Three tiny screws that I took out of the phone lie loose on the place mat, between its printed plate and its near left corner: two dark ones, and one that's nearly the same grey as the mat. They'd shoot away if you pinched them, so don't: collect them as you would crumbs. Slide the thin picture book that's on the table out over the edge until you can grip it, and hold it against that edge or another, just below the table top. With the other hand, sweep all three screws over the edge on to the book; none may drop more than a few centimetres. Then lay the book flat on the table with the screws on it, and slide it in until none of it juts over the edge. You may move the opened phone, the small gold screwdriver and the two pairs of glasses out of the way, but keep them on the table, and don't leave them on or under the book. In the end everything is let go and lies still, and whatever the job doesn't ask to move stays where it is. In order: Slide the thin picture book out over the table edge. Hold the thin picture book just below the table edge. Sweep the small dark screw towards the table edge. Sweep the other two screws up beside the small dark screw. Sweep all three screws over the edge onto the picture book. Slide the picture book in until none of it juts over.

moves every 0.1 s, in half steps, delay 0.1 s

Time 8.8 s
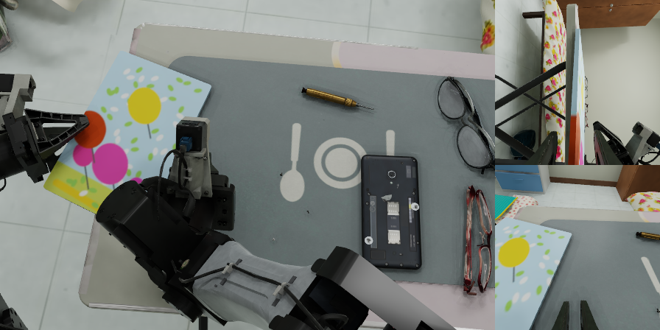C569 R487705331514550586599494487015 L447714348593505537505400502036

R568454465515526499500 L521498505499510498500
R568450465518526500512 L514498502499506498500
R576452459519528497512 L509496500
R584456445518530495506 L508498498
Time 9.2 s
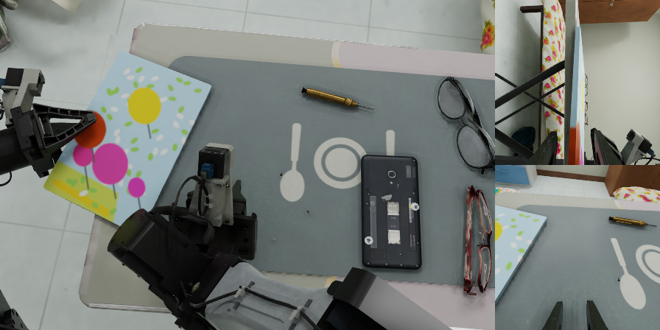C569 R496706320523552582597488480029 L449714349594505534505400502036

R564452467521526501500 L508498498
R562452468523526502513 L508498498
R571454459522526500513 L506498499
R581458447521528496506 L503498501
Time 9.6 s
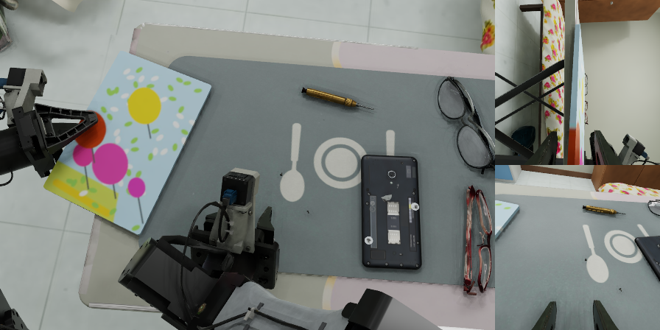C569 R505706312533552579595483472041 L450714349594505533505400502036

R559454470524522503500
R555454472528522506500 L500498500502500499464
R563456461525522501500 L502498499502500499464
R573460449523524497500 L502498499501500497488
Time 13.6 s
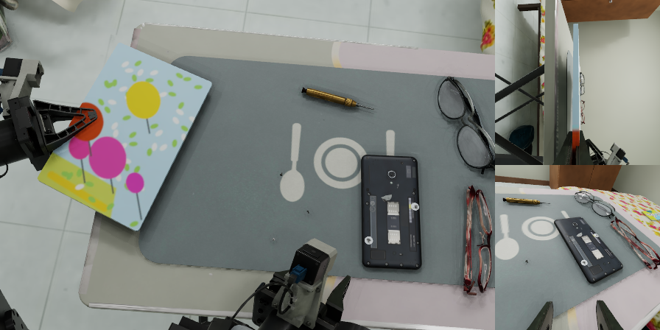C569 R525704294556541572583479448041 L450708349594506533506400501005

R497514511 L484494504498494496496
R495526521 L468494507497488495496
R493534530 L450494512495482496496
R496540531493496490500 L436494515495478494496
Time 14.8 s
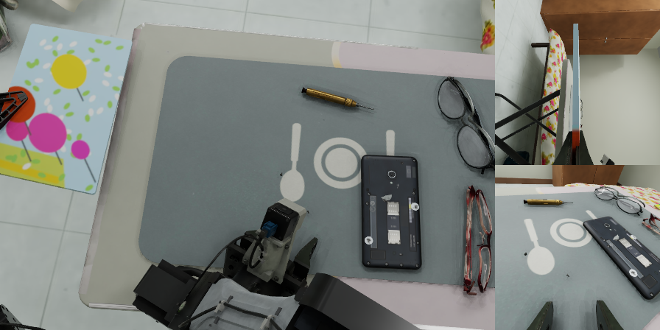C569 R515710308554543572583485446041 L425706356582506557504400505005

R466514540496496488500 L471514501492492488496
R466516540494496488500 L487516497493496490496
R468516539494496488500 L495516496492498488496
R470518538493496486500 L495514496493498490496
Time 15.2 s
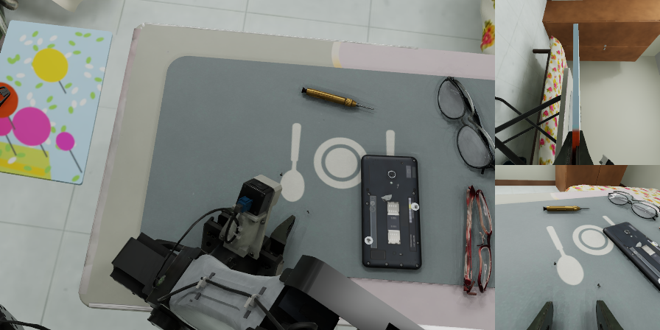C569 R508709315554543572583486446041 L420706358580506560503400506005

R470520538493496486500 L495524496494498492496
R470520538494496488500 L497534495496498493496
R470520538493498486500 L497538495496498493496
R470520538492498484500 L498536496
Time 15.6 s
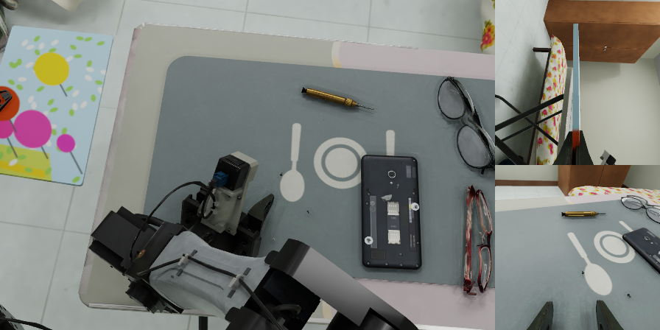C569 R502709322554543572583485447041 L420709357580506560501400509005

R468522539490498485500 L496534497
R470524538489496483500 L497534499
R468524539486496482500 L496534497
R468524539485496480500 L496534497
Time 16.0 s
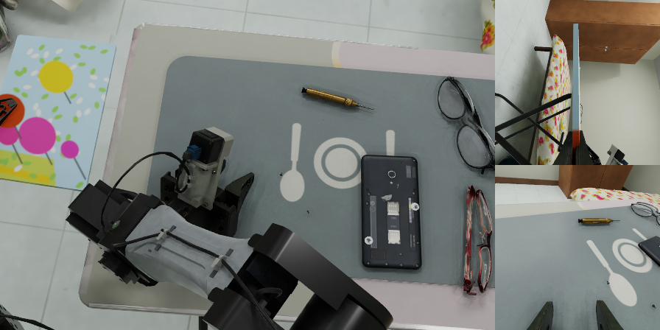C569 R495708330556543571583480447041 L420714357580506560500400510005

R469526536486498482500 L498534496
R472528532487498484500 L496534497
R485532519490498489500 L498524496
R495534507491498491500 L498514496
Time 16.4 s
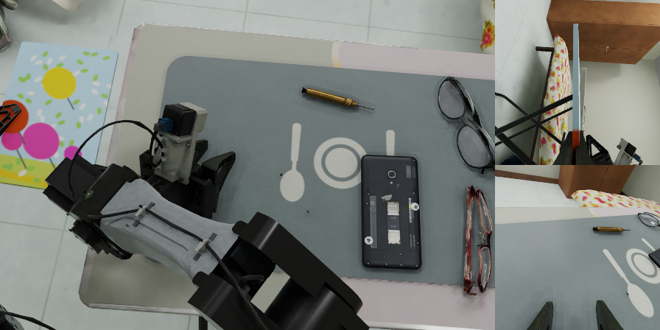C569 R490707335558543570582474448041 L420718357580506560500401510005

R504522495494498492500 L498508496
R509510491494498492500 L498508496
R512502485495498496500 L498506496
R516494483499498498500 L500506496
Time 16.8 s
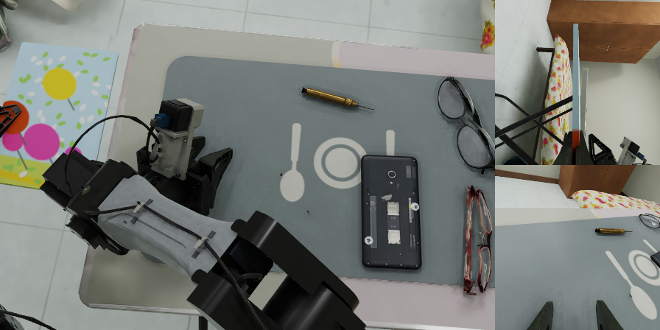C569 R490707336558543569581473449041 L420719357580506560501400509005

R516484483503498501500 L500506496497498495496
R509478486505498504500 L502502495
R505478488505498504500 L504500494
R505484488505498502500 L504498494
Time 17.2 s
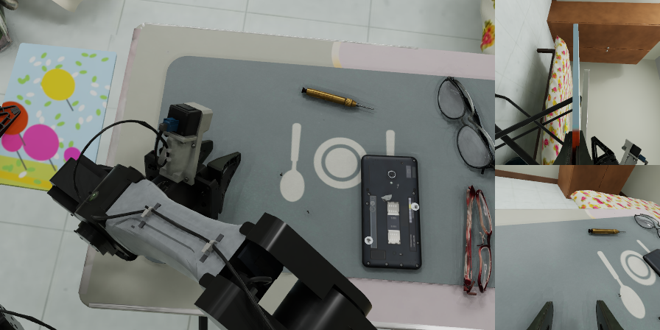C569 R493705334558543570582474448041 L420720357579506560501400509005

R507488487505498502500 L503498496
R506488486506498504500 L502496499
R507486487506498504500 L502496499
R503488489 L502496499
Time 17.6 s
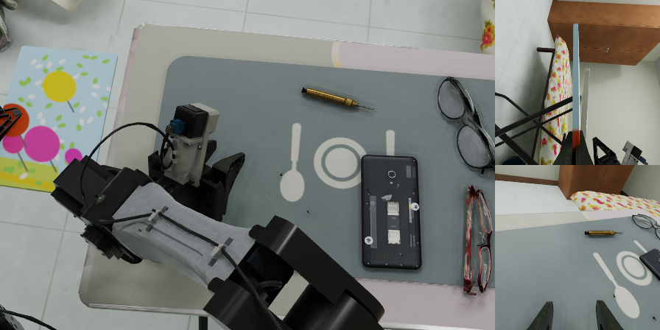C569 R494703333557543570582477448041 L420720357579506561499401511005

R503494492 L500494500
R501500493 L500494500
R501502493 L500494500
R501500493 L501494502
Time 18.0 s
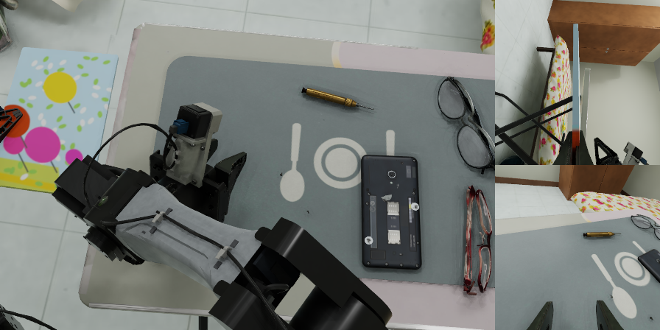C569 R494702333556543571582479447041 L420720356579506561499401511005

R502500495 L501494502
R500500496 L500494500
R498496496 L500494500
R496498497 L501494502
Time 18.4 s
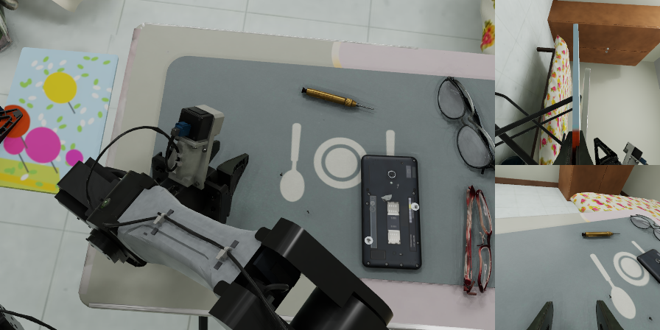C569 R495702332556542571582479447041 L420720356579506561499401511005

R496498497 L499492503
L498494501
L500494500
L500492500
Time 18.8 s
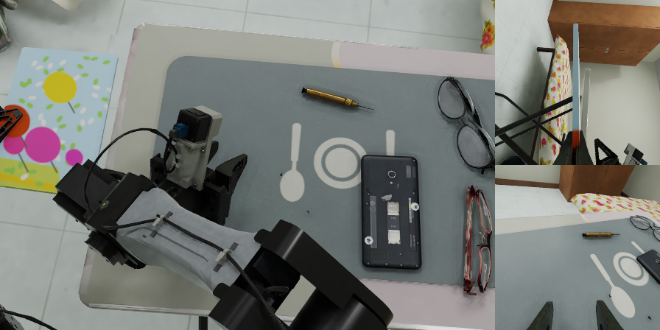C569 R494702332556542572583479448041 L420720357579506561499401511005

L500494500
R514500493499498498500 L506492499
R528500485498496496500 L512492496504504498496
R552498474495492494500 L510492497
R569496467493490490500 L505490502
R561496471489492488500 L504490503506502499496
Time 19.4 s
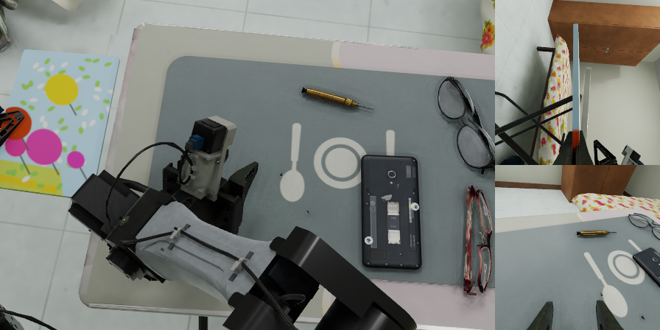C569 R500701328552541574585482450041 L421721355579506561498401512005

R567498473488490486500 L501490506508502503496
R573504472489490488500 L499490507508502503496
R582504467486490485500 L499490507507502501496
R581504465485490483500 L503490505507502501496
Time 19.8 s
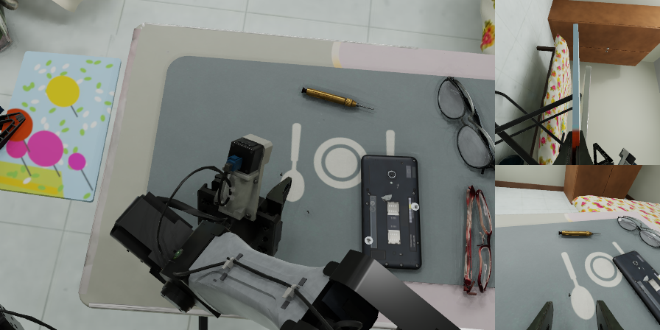C569 R510700323550541576586480454041 L421721355579506560499401512005

R578508464483488484500 L506490504506504499496
R577512465483488484500 L512492501
R577514465481488485500 L513492500
R577514463481486485500 L513492498
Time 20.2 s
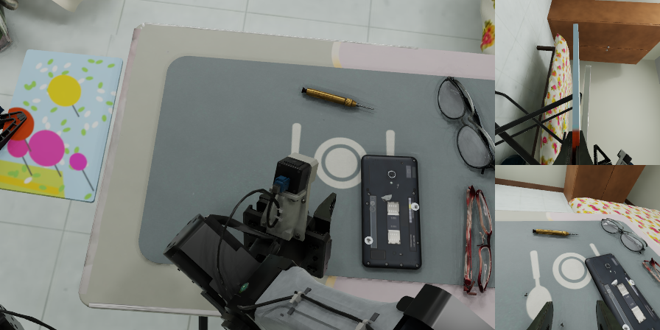C569 R523698317548540578588477458041 L422721355580506560500401510005

R573514463481486485500 L513492498503504496496
R573516463481484485500 L517492494
R568518465479484486500 L519492493500504496496
R555518472479486486500 L518492491
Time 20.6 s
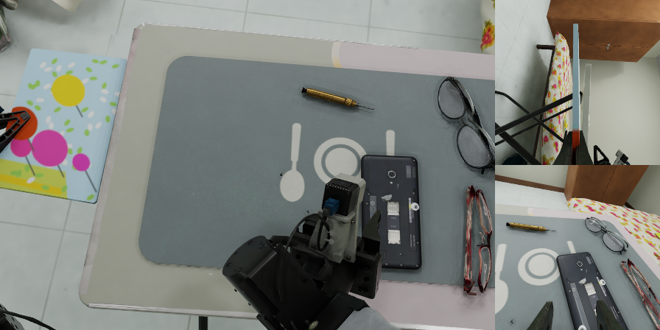C569 R537697309546540580589473463041 L424721355581506558500400510005

R541518479480486488500 L512490494
R532520484484488490500 L509490495
R521520489485490492500 L508490494
R508520494486492494500 L509490495
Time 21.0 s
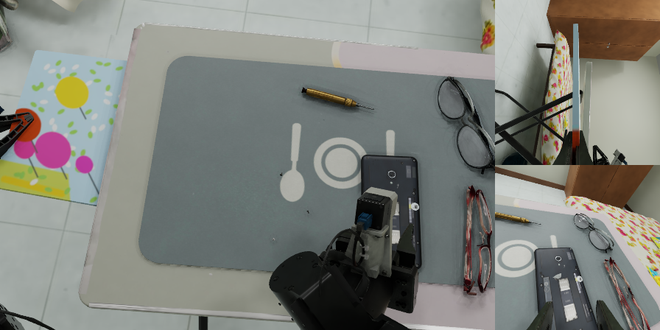C569 R544697306545540580589468466041 L424721355581506558501400510005

R500518500489494497500 L508488494
R490522507490494498500 L508492494
R483526511490496498500 L506494495497502495496
R480532513490496498500 L507494496499502494496
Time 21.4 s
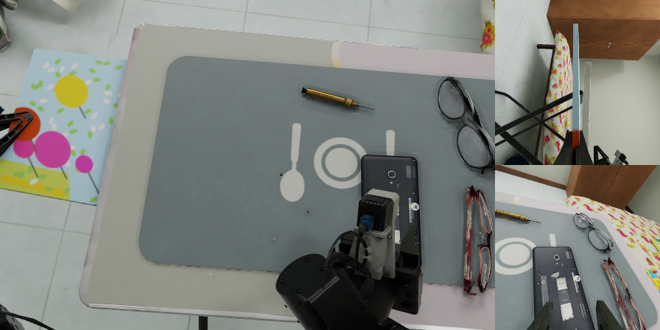C569 R544698306544541580589467468041 L424720355581506558502400508005

R480526515491496500500 L505494497
R476516519495498503500 L507494496499502494496
R472514521495498503500 L507494496501502493496
R471516522496498505500 L505494497501502493496
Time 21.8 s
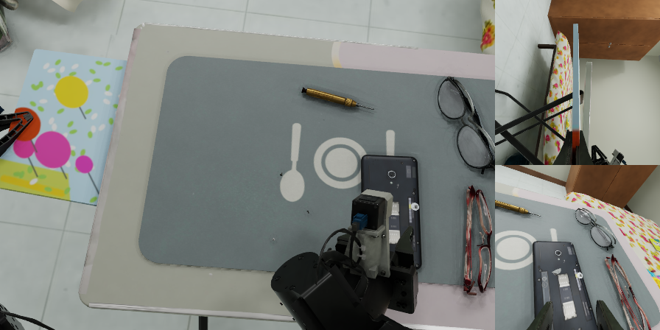C569 R543700307545542579588464469041 L424720355581507558502400510005

R473518518 L505492497501502493496
R475518517 L505492497503502492496
R479514515 L505492497504500494496
R482510514 L505492497504500494496
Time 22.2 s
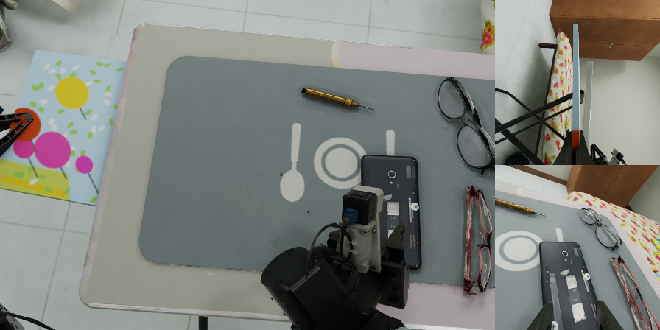C569 R541702308545542579588464469041 L424720355581508558503401510005

R483510511 L505492497504500494496
R483508511 L503492501505500493496
R484510513 L504492500503500492496
R486510512 L504490500503500492496
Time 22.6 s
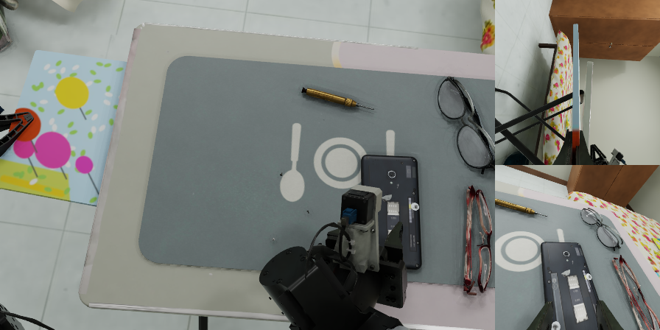C569 R541702308545542579588464469041 L424720355581508558502401510005

R488510508 L504490500504500494496
R491506505 L504490500504500494496
R495504503 L504490500504502494496
R496502502 L504490500504502494496
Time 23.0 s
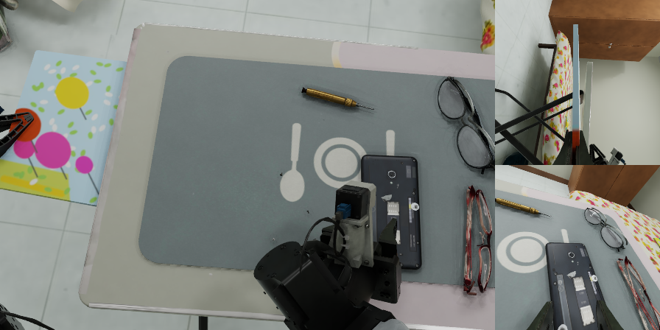C569 R539703309544544579589465470041 L424721355581508558502401510005

L504490500504502494496
L503490501504502495496
L504490498504502495496
L505490497504502494496
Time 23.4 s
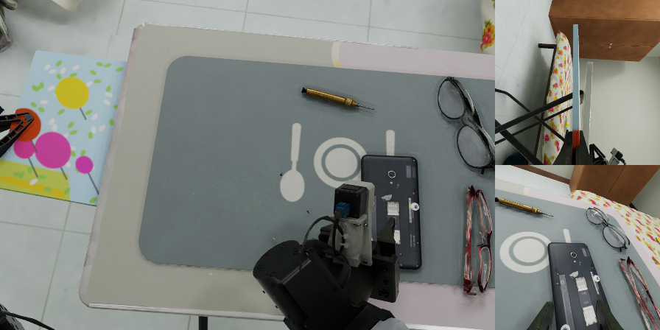C569 R539703310543544579589465471041 L424721355581508558502401511005

L505490497504502494496
L504490498504502494496
L504492498504500494496
L504492498505500493496
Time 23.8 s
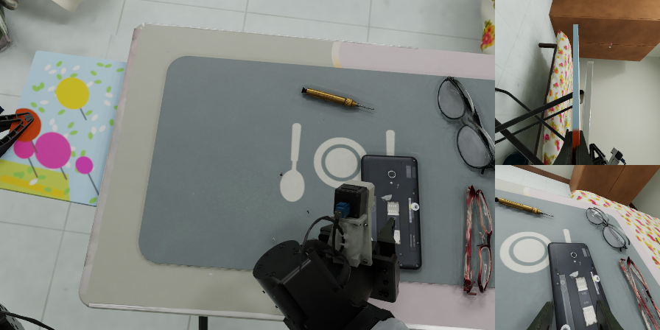C569 R539703310543544579589465471041 L424721355581508558502401511005

L504492498505500493496
R496500484503504501500 L502490499505500493496
R492498471504508503500 L503490501504500494496
R481492449512514510500 L503490501504500494496
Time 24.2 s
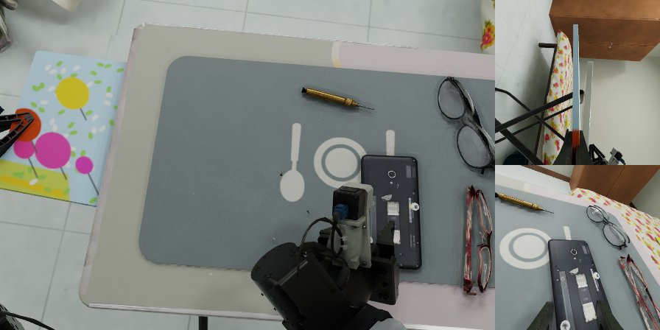C569 R538704308544546578589463472041 L424721355581508558502401511005

R475480439523524518500 L503490501504500494496
R479476459527524522500 L502490499504500494496
R475476461536528531500 L502490499504500494496
R479478455532528528500 L502490499504500494496
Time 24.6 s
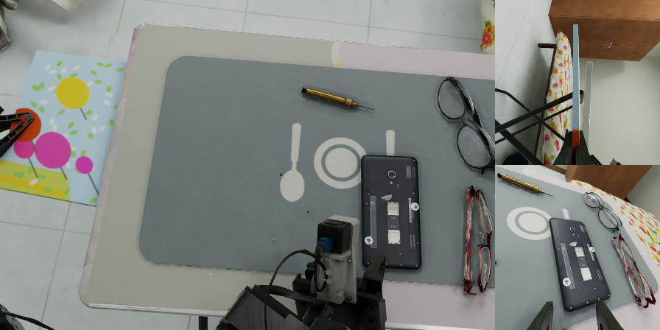C569 R535703297549547574586461468041 L424720355581508558502401511005

R478484462532524528500 L503490501504500494496
R477486473535522534500 L502490499504500494496
R482488473528518528500 L502490499504500494496
R488492481522514520500 L502490499504502494496
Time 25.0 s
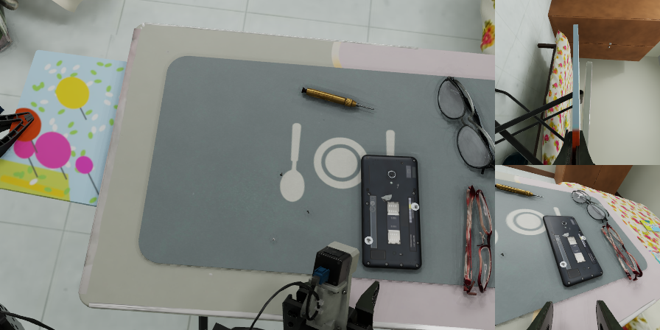C569 R532701289553543573584470456041 L424720355581507558502401510005

R492498493516510519500 L502490499504502494496
R492506506511506512500 L501490502504502495496
R488510513505502506500 L502492499504500495496
R485512514 L504492498504500495496
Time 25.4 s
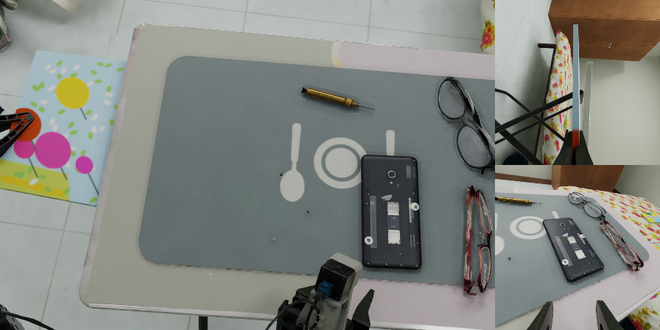C569 R530701289553542574585479451041 L424720355581507558502401510005

R490506512 L504492498504500494496
R495506512 L502492499504500495496
R496506513 L502490499504500494496
R494506514 L502490499504500494496
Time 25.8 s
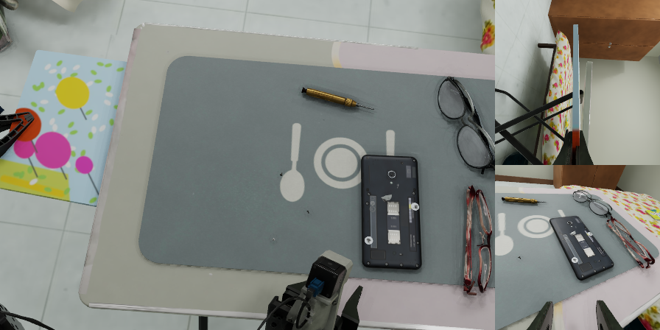C569 R527703290552543574585481451041 L424720355581507558502401510005

R495504516 L502490499504500494496
R497504515 L502490499502500495496
R499502512 L502492499502500495496
R502500508501498493500 L502492499
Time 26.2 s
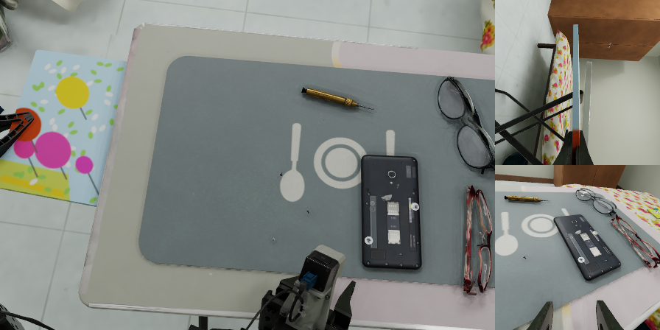C569 R526704292552543574585482451041 L424720355581507558501401510005

R503498505 L502490499502500495496
R505496504 L502490499
R505496504 L502490499
R505496504 L502490499
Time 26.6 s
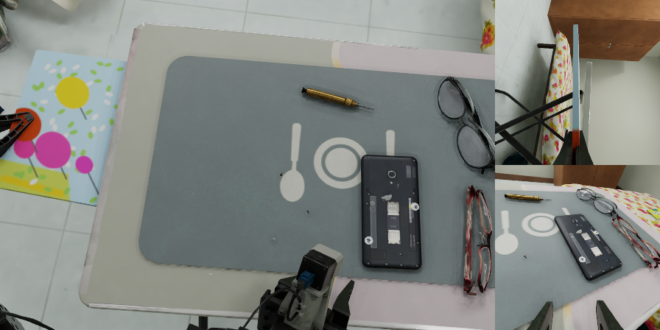C569 R526704292552543574585481451041 L424720355581507558501401510005

R505496504 L502490499
R505496504 L502490499
R504498503 L502490499
L502490499
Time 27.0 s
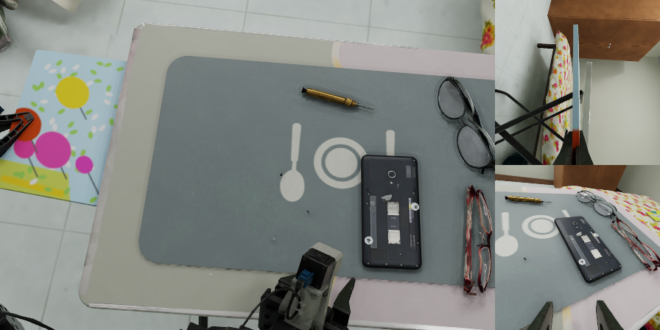C569 R526704293553542574585480451041 L424720355581507558501401510005

L502490499
L502490499
L502490499
L502490499
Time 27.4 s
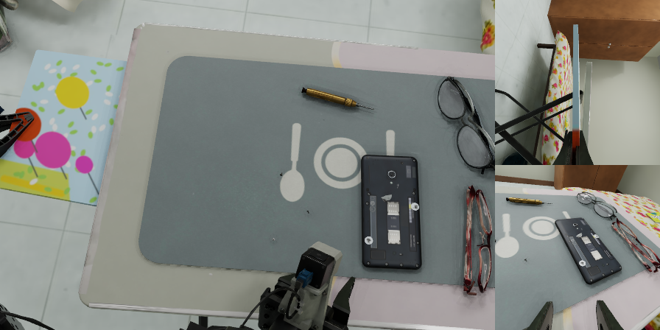C569 R526704293553541574585480451041 L424720355581507558501401510005

L502490499
L502490499
L502490499
L502490499
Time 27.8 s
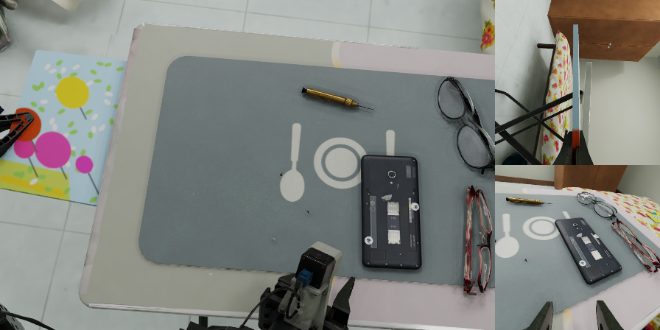C569 R526704293553541574585480451041 L424721355581507558501401510005

R504518507 L502490499
R502534517 L502490499
R502538526 L502490499
R499532530496498493500 L502490499
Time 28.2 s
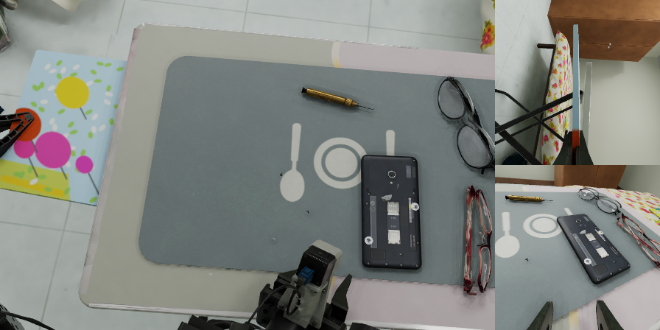C569 R525708295552542574585483450041 L424721355581507558501401510005

R491524531496498493500 L502490499
R484518531495498491500 L502490499
R473514532493498495500 L502490499
R465516532491498500500 L502490499
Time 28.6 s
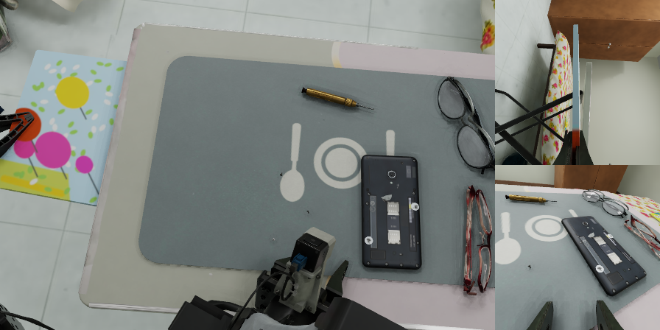C569 R524710301554537576584481450041 L424721355581507558501401510005

R460516532489500501500 L502490499
R456518532487500502500 L502490499
R453518535488500504500 L502490499
R455518534487500505500 L502490499
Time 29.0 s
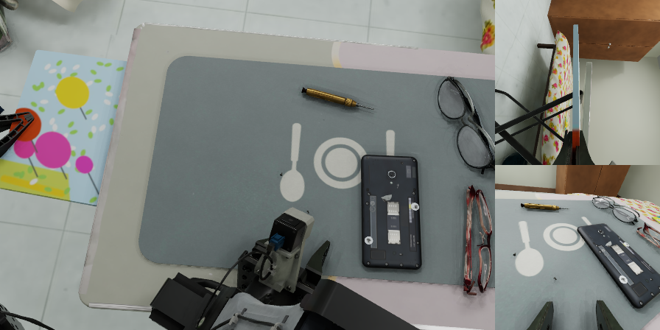C569 R518710307554536576584481450041 L424721355581507558501401510005

R455518534486500503500 L502490499
R455518534487498502500 L502490499
R455516534487498502500 L502490499
R455516534487498502500 L502490499
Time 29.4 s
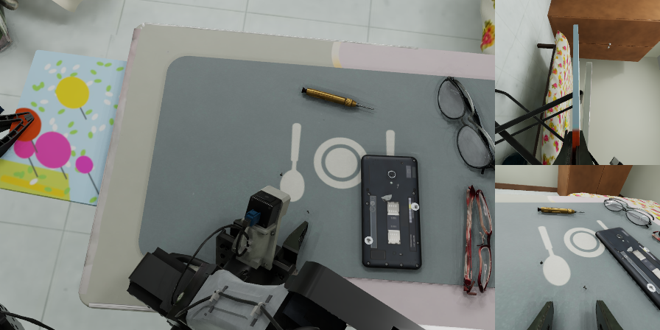C569 R513710313554537576584481450041 L424721355581507558501401510005

R453516535487498502500 L502490499
R455516534489498501500 L502490499
R456516536489498501500 L502490499
R456516536490500503500 L502490499
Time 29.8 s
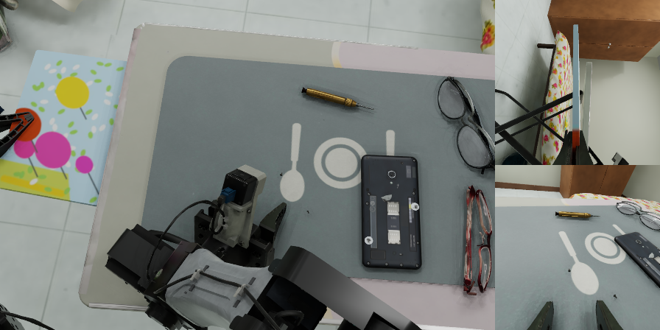C569 R505710320553538576584481450041 L424721355581507558501401510005

R457514535488500499500 L502490499
R456514536486500498500 L502490499
R456514536485498497500 L502490499
R456514536485498497500 L502490499
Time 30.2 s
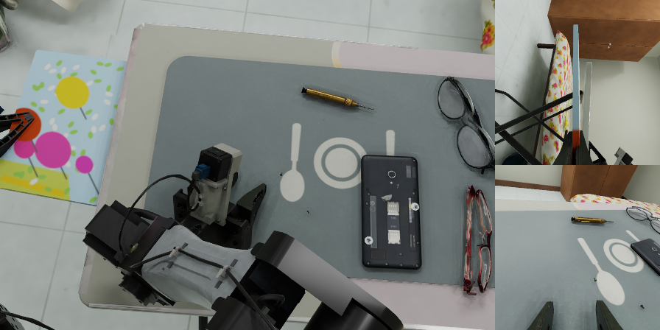C569 R500710326555538574584478450041 L424721355581507558501401510005

R456514536485498497500 L502490499
R456514536485500497500 L502490499
R458514533485500497500 L502490499
R462516531486500498500 L502490499
